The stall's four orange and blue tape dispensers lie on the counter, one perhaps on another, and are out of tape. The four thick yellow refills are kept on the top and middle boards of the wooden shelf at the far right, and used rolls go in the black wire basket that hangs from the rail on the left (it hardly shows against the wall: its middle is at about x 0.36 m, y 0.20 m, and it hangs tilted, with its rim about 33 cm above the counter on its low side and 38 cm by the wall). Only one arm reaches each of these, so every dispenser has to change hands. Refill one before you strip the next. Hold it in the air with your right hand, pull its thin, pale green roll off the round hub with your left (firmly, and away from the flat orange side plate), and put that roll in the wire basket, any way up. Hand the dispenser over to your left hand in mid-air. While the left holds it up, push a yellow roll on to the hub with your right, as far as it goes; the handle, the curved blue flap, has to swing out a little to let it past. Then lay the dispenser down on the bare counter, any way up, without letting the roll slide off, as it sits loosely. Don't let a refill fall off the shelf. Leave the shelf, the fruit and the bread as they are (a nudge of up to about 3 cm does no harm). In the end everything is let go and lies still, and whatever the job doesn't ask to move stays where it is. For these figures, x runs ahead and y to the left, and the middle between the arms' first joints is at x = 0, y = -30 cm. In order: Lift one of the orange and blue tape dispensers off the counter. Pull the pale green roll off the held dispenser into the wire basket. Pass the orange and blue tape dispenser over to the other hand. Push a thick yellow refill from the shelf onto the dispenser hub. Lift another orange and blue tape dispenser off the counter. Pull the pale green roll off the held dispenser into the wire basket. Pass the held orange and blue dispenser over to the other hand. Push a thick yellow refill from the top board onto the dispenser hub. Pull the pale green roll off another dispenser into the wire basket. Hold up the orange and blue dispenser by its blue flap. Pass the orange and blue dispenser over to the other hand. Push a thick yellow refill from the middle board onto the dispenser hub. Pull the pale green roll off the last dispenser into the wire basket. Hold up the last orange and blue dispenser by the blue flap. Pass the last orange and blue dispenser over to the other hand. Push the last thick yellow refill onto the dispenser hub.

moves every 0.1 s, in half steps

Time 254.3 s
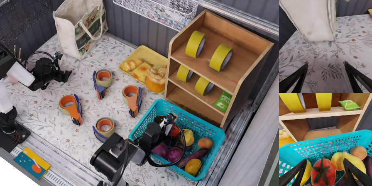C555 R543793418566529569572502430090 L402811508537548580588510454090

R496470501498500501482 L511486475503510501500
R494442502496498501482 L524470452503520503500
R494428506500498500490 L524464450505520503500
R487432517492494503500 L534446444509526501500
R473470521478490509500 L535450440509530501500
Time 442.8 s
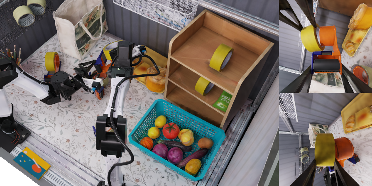C555 R476747480477545586534587464042 L453768475572495570521597485061

R499506503
R501506502
R500508500
R500508500
R500508500
R500506500
R500504500
R500504500
R499506496
R495508491496504501490
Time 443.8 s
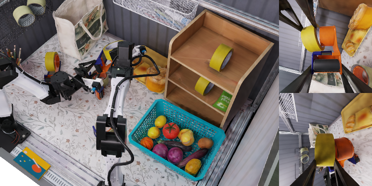C555 R476748480477546586534586463042 L453768475572495570521597485061

R501508489
R509500489501506502490
R513492489507504502490 L500496500
R511488490514502504490 L500494500
R511488488517500507490 L500494500
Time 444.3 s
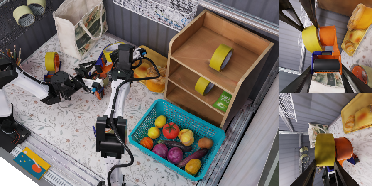C555 R476749479476543587534588466042 L453769475572496569520597485061

R509490489518500509490 L498494501
R507492489518498509490 L499494503
R505494490516498511490 L497494503
R505496490516498511490 L497494503
R507498489516500511490 L497494503
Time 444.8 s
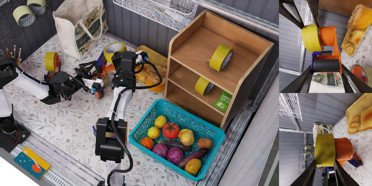C555 R476749478472532591531592478042 L454769475572496569520597485061

R508500491514500510490 L499494503
R508502491514500510490 L498494501
R506504494511500509490 L498494501
R506504494509500510490 L498494501
R509508495505502509490 L499494503
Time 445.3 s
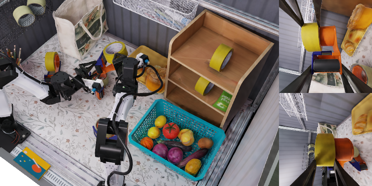C555 R477749477469521593528595488042 L453769475572496569520597485061

R509512495503502508490 L499494503
R511518494500502506490 L500494500
R511524494497504505490 L500494500
R513530496495504504490 L500494500
R515538495491504505490 L500494500
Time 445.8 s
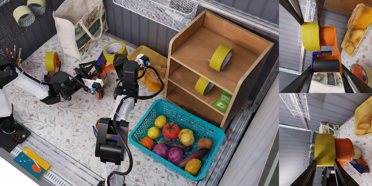C555 R477750476467516593527596493042 L453768475572495570521597485061

R516546497489506506490 L502494499
R512542498491504505490 L504504499
R507526502495502504490 L504514499501502508490
R505522503 L506516498499502509490
R505524503 L506514498501502508490
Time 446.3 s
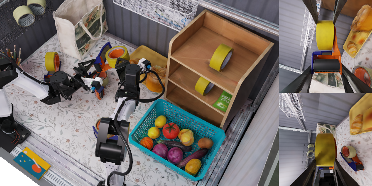C555 R479755475469519593526596489042 L453766475571492570525596486061

R506528504 L504514499501502508490
R504526505 L504514499501502508490
R500524506496502501490 L504514499501502508490
R498526507494502500490 L502512499500500506490
R498524507494502500490 L500508500
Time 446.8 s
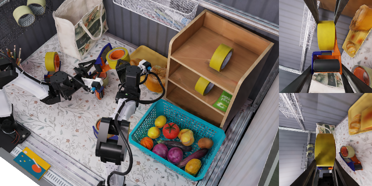C555 R479757475469520593526596489042 L453767475572494569523596485061

R500522506494502500490 L500508500
R501522508494502500490 L501504502
R503522508494502500490
R503522508494502500490
R503522508494502500490
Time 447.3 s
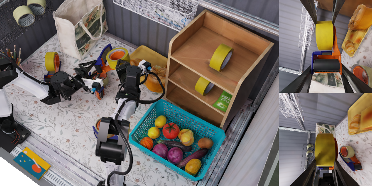C555 R479758475469520593526596488042 L453768475572495569521597485061

R502518506
R501512504
R501504502 L500494500
L500494500
L500494500
L500494500
L499494498
R501502502500502500519 L500494500
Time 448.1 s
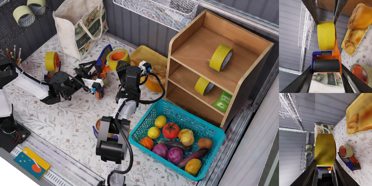C555 R479759475469522593526596486042 L453769475572496570520597485061

R501502502500502500519 L500494500
R501502502500500500517 L500494500
L500494500
L500494500
L500494500
L500494500
L500494500
R508496479 L500494500
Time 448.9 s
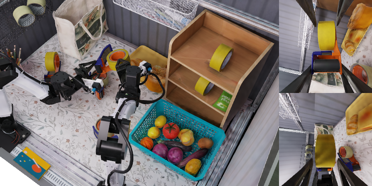C555 R480760476470522593526595486059 L453769475572496570520597485061

R518490458500502500500 L500494500
R511480431509498495500 L500496500
R502466409517496488500
R495458415521494487500
R480450420530492482512
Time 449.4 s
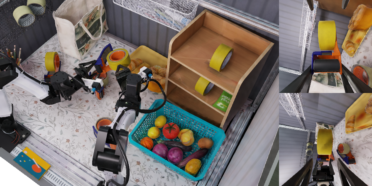C555 R480757465470518594531595492062 L453768475572495569521597486061

R469450424536490475512
R474466439529492480507
R472458440535494478500 L485512505490496495490
R469454437538494475500 L471524508481490487490
R460454425544496473500 L453536509472484480490
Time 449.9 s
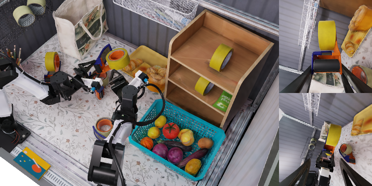C555 R477751455469506595541591508071 L453768475571495570524596483061

R459444421549498469500 L439546512466480473490
R462440422551500470500 L431548514463476470490
R464442423552504472500 L429544515462476466490
R466444423553506474500 L427542516463474464490
R468446422553510476500 L427540514464474461490
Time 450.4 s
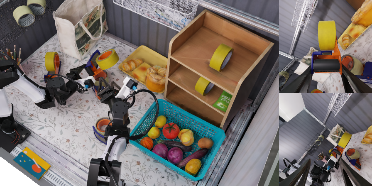C555 R467742441464484592555576534071 L442778477561500579542585468061

R471446419552512479500 L425536516464472461490
R470446417553514482500 L426534518467472463490
R483456436541514489500 L440526516474478473490
R486460437538514494500 L441522511475480475490
R487462435535514497500 L441520511475480475490
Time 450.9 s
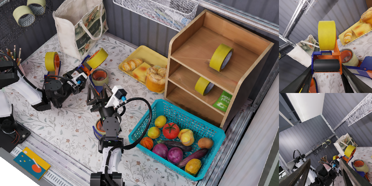C555 R459730426463460584564554554071 L432783478550504586565565459061

R482470434531512498500 L441524511477480480490
R483466430532512502500 L433536514471476482490
R483466430531512505500 L427546514468476485490
R492484450521512506500 L436542511472480492490
R506496473510512505500 L432544510470478491490
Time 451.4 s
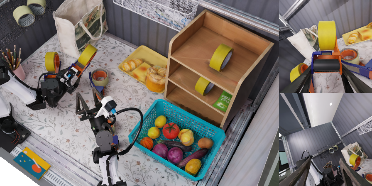C555 R452721412464442573565541564071 L425784479543508590580543458061

R517508494501512504500 L429550509465478490490
R513518502495508504500 L423558509461476490490
R509520503492504503500 L416564509458474489490
R508522504492504503500 L424576506458476489490
R505520503494502500500 L427588501459476490490
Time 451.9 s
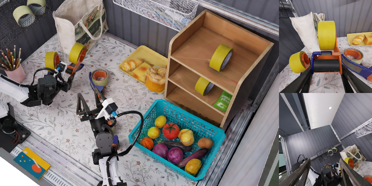C555 R454721412468441574567541562071 L416787482534518592591517463061

R504516505494502500500 L441598499466480492490
R501510504 L452596495471484495490
R499506504 L463580495479488501490
R499506504 L472566497485492501490
R499504503 L476552497492492501490
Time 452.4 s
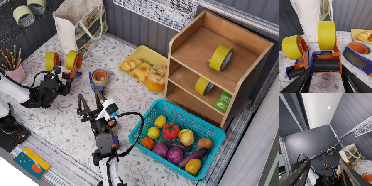C555 R454722412469442575567542561071 L412798481531528591595502467061

L477548499494494502490
L475544500496494506490
L475534500496494508490
L475532500497494509490
L474534498497494509490
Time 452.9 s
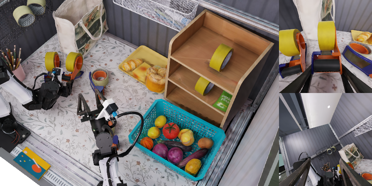C555 R454723412469443576567543560071 L413801481531527591595495469061

L472542499497494511490
L472544497496494514490
L472536497497494516490
L472526497499496515490
L472522497499496515490
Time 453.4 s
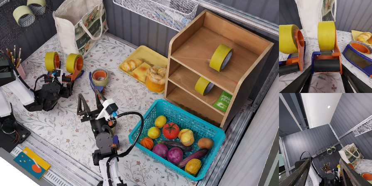C555 R454723412469443576567543560071 L413803481531527591595491470061

L472526497497496518490
L470528497496496520490
L470530497497496522490
L472528497498496520490
L477524499497496518490
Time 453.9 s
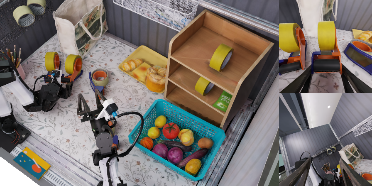C555 R454723412469443576567543560071 L411805481531529591595493470061

L483516499499496515490
L488506502501496510490
L492500503502498506490
L496496501
L498496501
